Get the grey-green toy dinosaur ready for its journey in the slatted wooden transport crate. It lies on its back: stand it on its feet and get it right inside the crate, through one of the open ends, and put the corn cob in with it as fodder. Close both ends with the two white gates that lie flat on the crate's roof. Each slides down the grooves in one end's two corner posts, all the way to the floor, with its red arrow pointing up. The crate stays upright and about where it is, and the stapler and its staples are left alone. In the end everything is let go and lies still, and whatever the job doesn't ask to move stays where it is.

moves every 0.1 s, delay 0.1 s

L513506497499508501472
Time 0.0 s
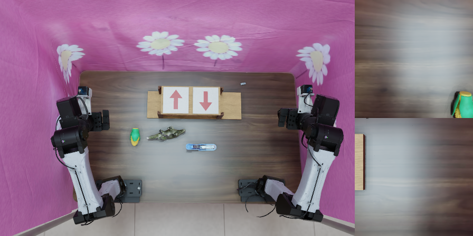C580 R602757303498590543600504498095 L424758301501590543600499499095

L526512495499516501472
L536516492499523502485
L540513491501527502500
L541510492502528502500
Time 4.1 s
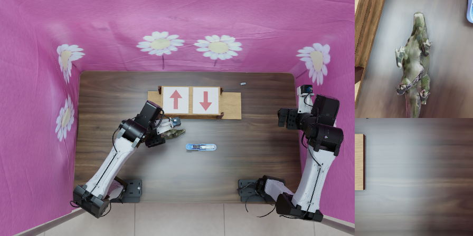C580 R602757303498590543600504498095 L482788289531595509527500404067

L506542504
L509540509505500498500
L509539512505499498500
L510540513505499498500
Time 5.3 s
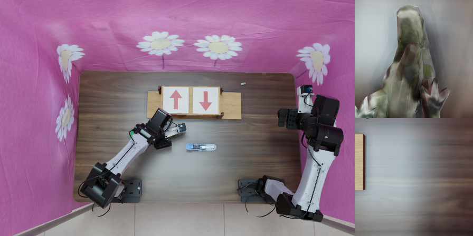C580 R602757303498590543600504498095 L488820289531595507523499403067

L503511507503496500500
L501511507502496501500
L501511506502496501500
L500512506502497501500
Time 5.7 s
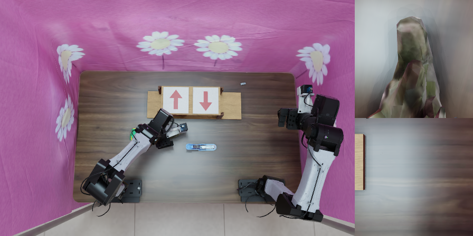C580 R602757303498590543600504498095 L490823290532594508524500403067

L500512505502497501500
L499509505502497501500
L499506504502497502500
L498504504502497502500
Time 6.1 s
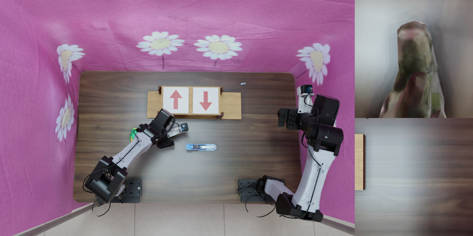C580 R602757303498590543600504498095 L491825291532594508523500403067

L497503503502497502500
L497503504501496502500
L496503504501496502500
L497503503501497501500
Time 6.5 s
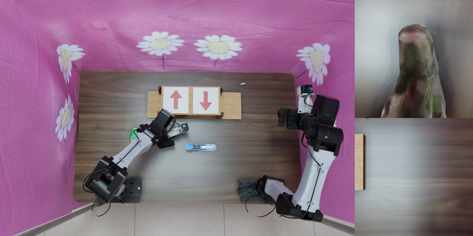C580 R602757303498590543600504498095 L490826291532594509525501403067

L498502502
L498502501
hold
hold
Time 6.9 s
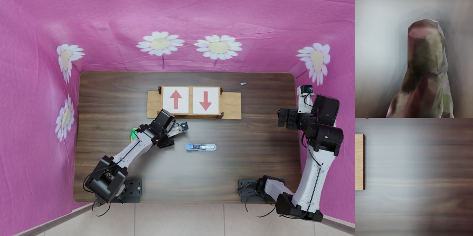C580 R602757303498590543600504498095 L490826292531595510526502403067

hold
hold
R490509502496501507471 L500500499500500500460
R479518504492502514471 L500500499500500500460
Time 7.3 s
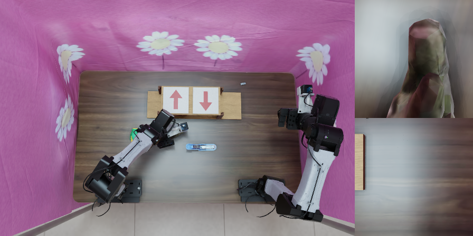C580 R602757303497590542600504498081 L490826292531595510526502403048

R470526506489503520485 L500500500500500500460
R463530505487503523500 L500499500500500500460
R460528504487503525500 L501499500500500500460
R460525505487504526500 L501499500500500500460
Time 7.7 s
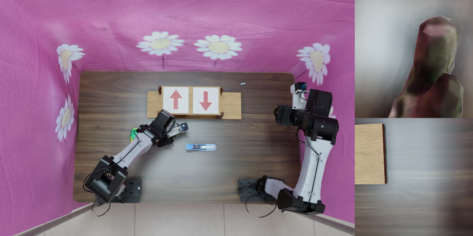C580 R594767305482593531598521493066 L490826291531595510526502403042

R459522506488504526500
R459520507488504526500
R461514506489504524500 L501484501
R465510505490504522500 L501469501501500500490
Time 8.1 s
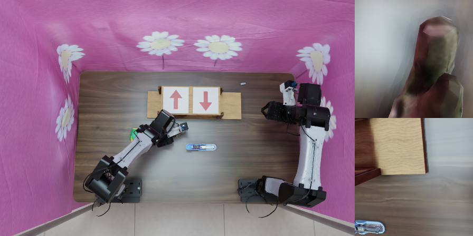C580 R584774307462590520590541485066 L490826291530595510526501404042

R468507504491503521500 L502454502502500499490
R466505504489503523500 L507449506511501495490
R462503504488503524500 L511452505517502493490
R459499504487503526500 L512462504521503493490
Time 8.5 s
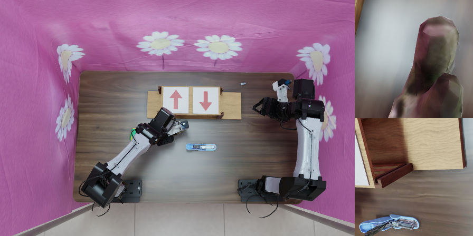C580 R576778310447584514581555477066 L491814293533593517526508404042

R458494504486504527500 L513469505523502492490
R459488504485504528500 L514472510525501492490
R459484504485504528500 L516470515527501490490
R459478505486504528500 L519465521529501489490
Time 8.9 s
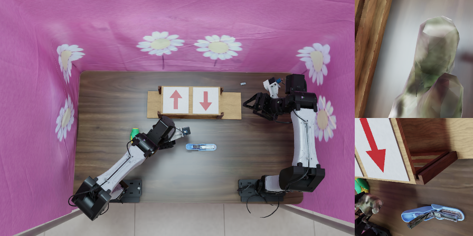C580 R566778312430571506566567466066 L495807292539586533523526406042

R459473505486504528500 L519463525530501488490
R459469506486504528500 L520461528531502488490
R460469507486504528500 L520459530532502488490
R460469507485504528500 L521457533533503487490
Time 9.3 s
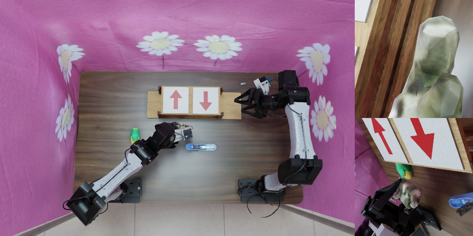C580 R555774314416554501548576455066 L498802297546572551525545414042

R461468507485504529500 L521454535534503487490
R472475505489503522500 L522451538535504486490
R483483502492502515500 L521450540535503486490
R492488500495501510500 L520454539533503487490
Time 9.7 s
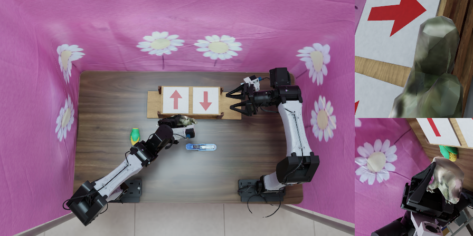C580 R546768316407537500531578446066 L504794305555552565527563427042

R495491499496500507500 L516456536530502489490
R496492497497500506500 L514457531527502490490
R496493496497499505500 L510461522521502491490
R497495497498499504500 L508464518519502492490
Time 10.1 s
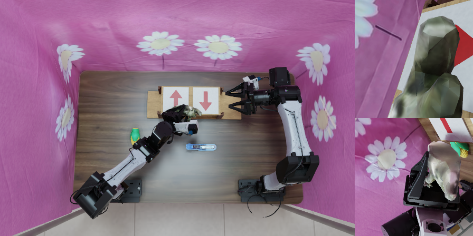C580 R546767316406533500527578444066 L508789314558535573530574440042

R498496497 L508467515517502492490
R498498497 L509470514516502493490
R499500498 L508472512515502493490
L507471511514502494490
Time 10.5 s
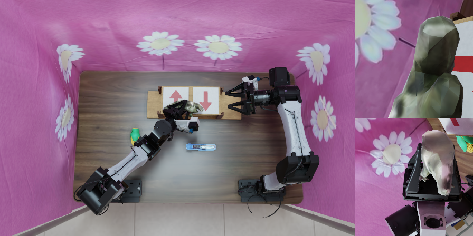C580 R545766316405531500526579444066 L509786318559527576532578447042

L507471511514502493490
L507472511514503494490
L506472510513503494490
L505473508511502495490
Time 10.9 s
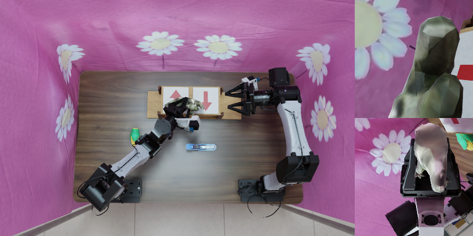C580 R545766315405531499526578443066 L510785320560522577533581451042

L505472505510502495490
L505474504509502495490
L505476504508502495490
L505477504508502495490
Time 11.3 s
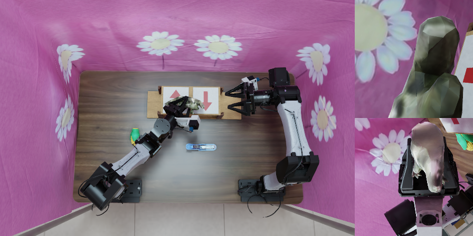C580 R545766315405531499526579444066 L510784321561519577534582453042

L505477504508501496490
L504480504507501496490
L502485503505501497490
L501493501
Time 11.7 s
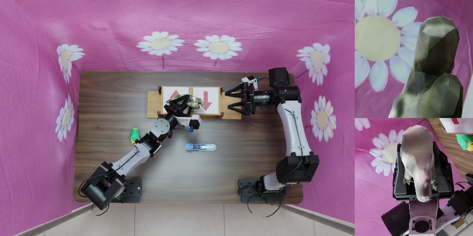C580 R545766315405531499526579444066 L511779322562513577536583457042

hold
hold
L500502500
L500502500
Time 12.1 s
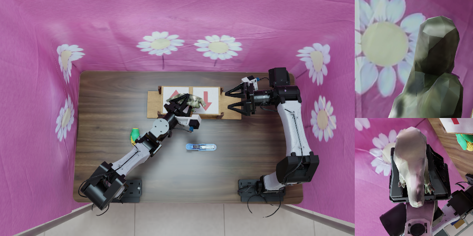C580 R545766315405531499526579444066 L511778322563511577536583458042

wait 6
R486504499
R472509497
R461512495501501499500
R462505499504502499500
R469497507507504500500
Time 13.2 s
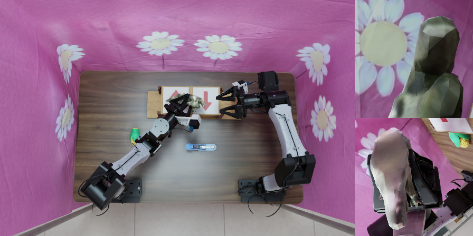C580 R534773312406532494529575441066 L511778322563511577536583458042

R475494512507504501500
R480495510505504501500
R485494508505504501500
R488495506504503501500
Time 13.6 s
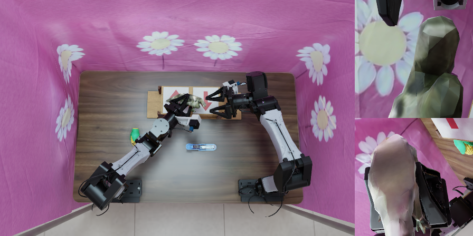C580 R527774314406533497529576442066 L511778322563512577536583458042

R490495504504503501500
R490494503504502501500
R490495502504502501500
R491495502504502501500
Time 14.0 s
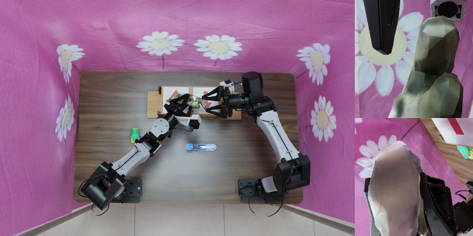C580 R524775314406533498528576442066 L511778322563512577536583458042

R491496502504502501500
R493495502504502501500
R495494502504501501500
R498493502504501501500
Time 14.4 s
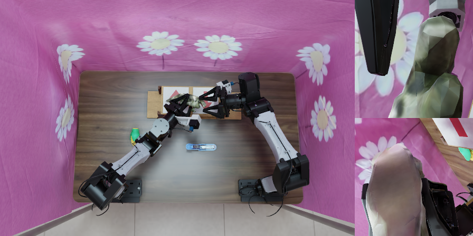C580 R522775314406533498528577442066 L511778322563512577536583458042

R499493502503501501500
R499493502503501501500
R499493502503501501500
R499493502503501501500
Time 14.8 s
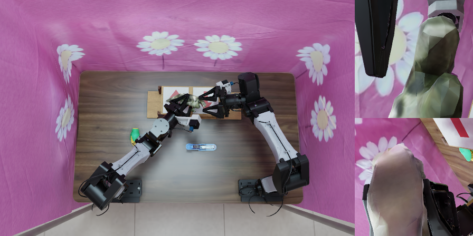C580 R522775314406533499528577442066 L511778322563512577536583458042

R499494501503501501500
R500495500
R500496499
R500499499
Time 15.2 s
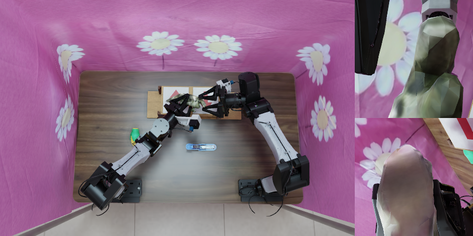C580 R522774315405532500527579444066 L511778322563512577536583458042

R500501499
R500502499
hold
hold
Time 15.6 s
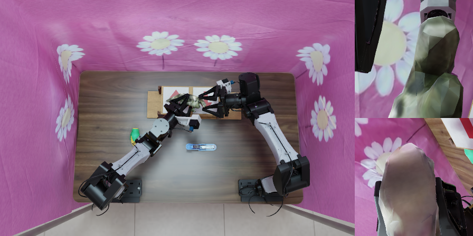C580 R522774315405532500527579444066 L511778322563512577536583458042

hold
R500500499500500500460
R500500499500500500460
R500500500500500500460
R500500500500500500474
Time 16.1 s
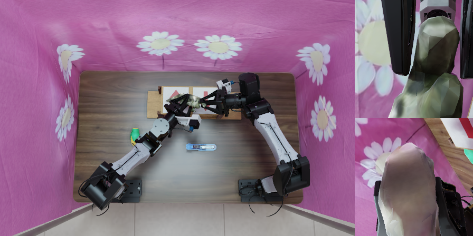C580 R522774315405532501526579445022 L511779322563512577536583457042

R501501500499500500480
R501501500499500500480
R500501499499500500480
R500501500
R500501500
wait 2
L500499500501499500534
L500499500501500500534
L500499500501500500530
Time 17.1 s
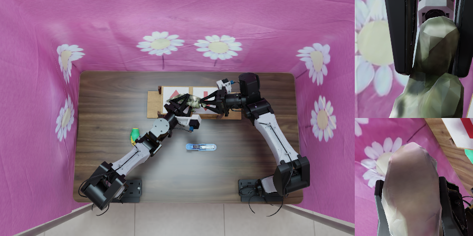C580 R522774315405532500526578444021 L511778322563511577537583458074

hold
L500503499
L500504499
L500504499
L490502487
L481501476
L478501473
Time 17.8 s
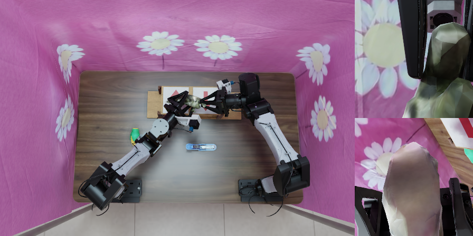C580 R522774315405532500526578444021 L510778320563510577537583459075

L475499470
L474501468
L476507472497500503500
R513500499507503497490 L473510473493497502500
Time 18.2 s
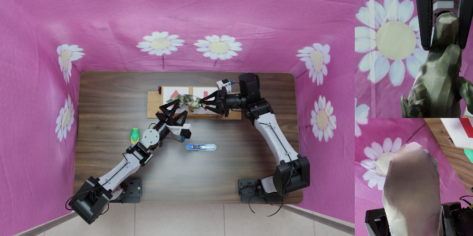C580 R522774315405532500526578444021 L502773311563507577538584461075

R526500497514507494490 L471515475490495501500
R537500495519511491490 L471524483483491500500
R542495497524513490490 L475530494478488498500
R542494499526512489490 L480536503473485498500
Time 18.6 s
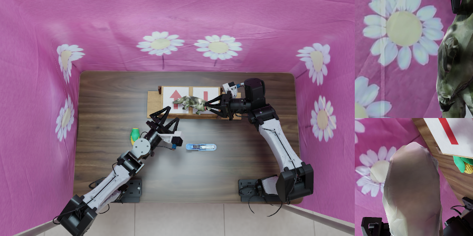C580 R530775312408537512527583451021 L494773306558511581543580458075

R542497500525512487490 L481536507472484497500
R543500501525510485490 L481528508473482495500
R544502500524510484490 L480525508474482494500
R544503498524507483490 L478527505474482494500
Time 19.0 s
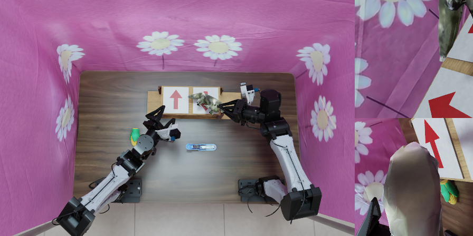C580 R543774311415543531533589468021 L490780308547529583552567447075

R544505497523506481490 L476528502474482494500
R542506496523504480490 L473529498474481494500
R540507495523502479490 L472528494474481494500
R538510494523500479490 L470528489474481494500
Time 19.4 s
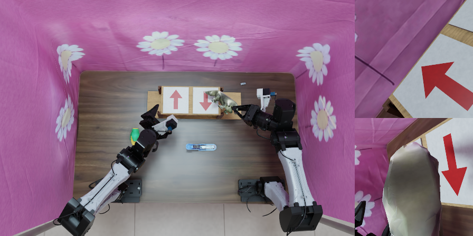C580 R556775309425547546546587485021 L484785309536545582565552444075

R536511494522498479490 L468527485474481495500
R532513494522496479490 L465526479474481495500
R529514494522494478490 L464523474475481494500
R525515494523492478490 L462521469475481494500
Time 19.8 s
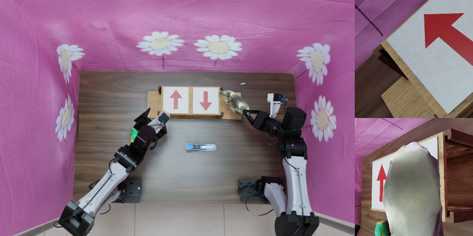C580 R567779307434551555562579502021 L475792306524561575576536446075

R523515494523491479490 L462522465475481494500
R520516494523490480490 L462523461474482494500
R517515495523489481490 L463524459474483493500
R510507498519490486490 L473519466479488495500
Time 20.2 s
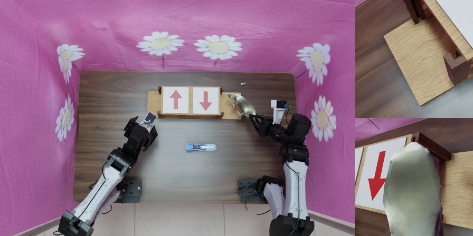C580 R574786304440553559575564519021 L463796298514575565587522456075

R506505499520488487490 L475518465480489495500
R505505499521486487490 L475518463479488494500
R504505499518489489490 L478514468482490495500
R504506498519488489490 L477515465481489495500
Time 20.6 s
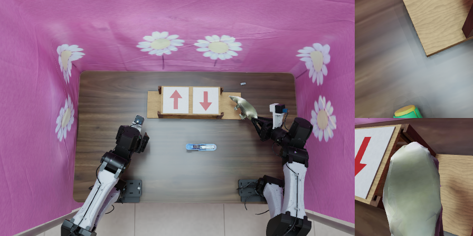C580 R576790303440552561579553532021 L456800291511583555592513464075

R503507498521486489490 L476516462480489494500
R503505499518488491490 L479513467483490495500
R502507498519486491490 L489510474487495496500
R502509498520483491490 L499507481491499497500
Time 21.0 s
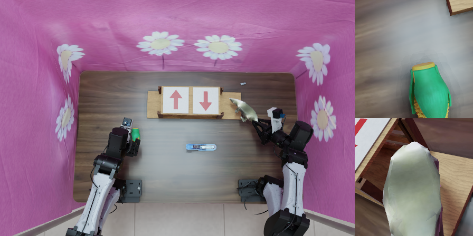C580 R578794302439550562579538548021 L447803284508589544597504475075

R504514496522481490490 L502505485494501498500
R503516495523480490490 L502504488495501498500
R501515494525478491490 L501503490496500499500
R500514494525477491490 L501503490496500499500
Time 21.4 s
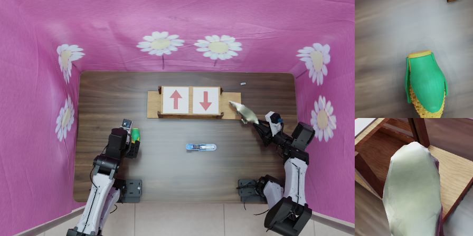C580 R581802301434547559573522565021 L448803282509590542597502474075

R497514497521481494490 L501502492497500499500
R494511498516486497490 L500502494
R493508499512491499490 L500501497
R494507500509494501490
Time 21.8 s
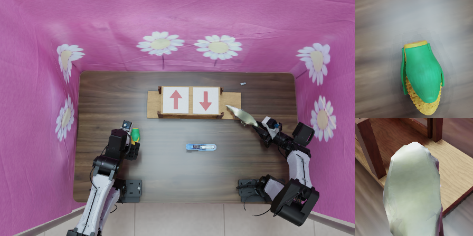C580 R581807301429544555564508576021 L448804281510591540596501474075

R495506500507496502490
R495505501505497502490
R495504500504497502490
R494504500503497503490
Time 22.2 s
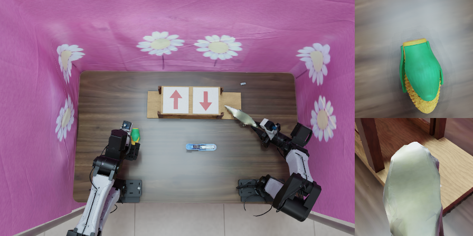C580 R581811301428542556562502578021 L448804280510591539597501474075

R494505500502497503490
R494503499502497504490
R495499499502497504490
R495497498501498504490
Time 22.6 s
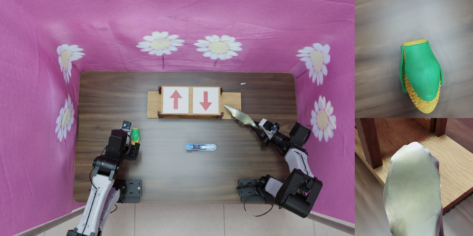C580 R580813302428542556561501579021 L448804280510591539597501474075

R495496497501498504490
R495497497500498504490
R495497497500498504490
R495498497500499503490
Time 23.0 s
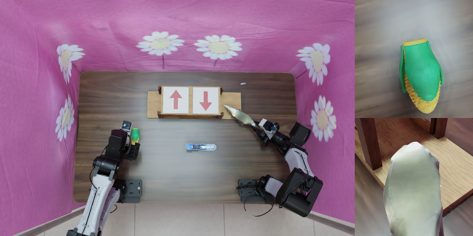C580 R580812302427540556561500579021 L448804280510591539597501474075

R496499497499499503490
R497500498
hold
hold
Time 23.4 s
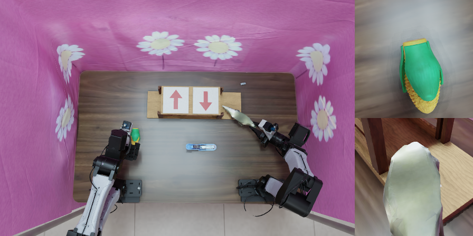C580 R579812301426539555560501580021 L448804280510591539597501474075

hold
hold
R492499512499496500490 L503509498500494500500
R482497523499492500490 L506517496500488500500
R482496528501492499490 L506519495500487501500
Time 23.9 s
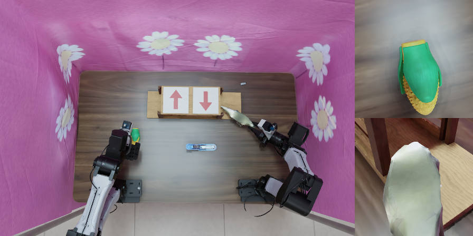C580 R575813302422539549555505583021 L450806279510592539597500476075

R483495534503492498490 L502525503501485501500
R482497536503492497490 L499531512502485501500
R484499533503493497490 L498530514502488501500
R480499532503493497490 L499528517502492501500
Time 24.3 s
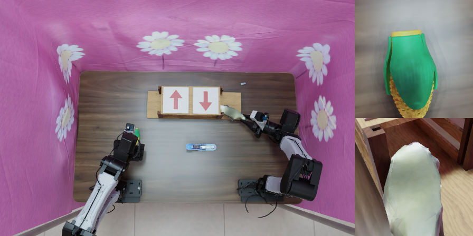C580 R567812311416537539543506590021 L451816279505593537599500487075

R477501531503493497490 L501523521505495500500
R478501528503493496490 L501518519505497500500
R476502527503494496490 L500515517505498500500
R473502525503494496490 L500513516505498500500
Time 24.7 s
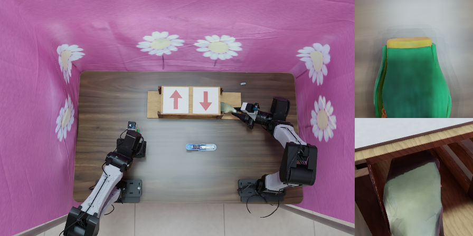C580 R558812318412537529533505594021 L452824282504593537599500489075

R475504522503495496490 L499511513504498500500
R474505521503496496490 L498507508
R476504520503497497490 L497502506
R476504520503497497490 L497500504
